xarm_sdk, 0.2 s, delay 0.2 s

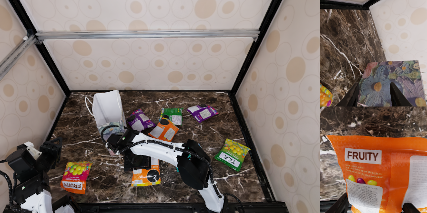R 174 28 90, -1 -10 -100, 4 -99 10, 70. L 237 370 204, 91 2 -41, 39 -34 85, 45. Camera -129 -57 884, 64 -1 -77, -1 -100 0
right.set_servo_cartesian([173.8, 27.7, 89.6, 174.5, 0.6, 2.2])
right.set_gripper_position(636)
left.set_servo_cartesian([237.1, 369.8, 204.2, 115.5, -18.7, 82.3])
left.set_gripper_position(405)

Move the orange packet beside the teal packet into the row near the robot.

right.set_servo_cartesian([169.9, 28.5, 42.8, 173.9, 0.2, 0.6])
right.set_gripper_position(597)
left.set_gripper_position(403)
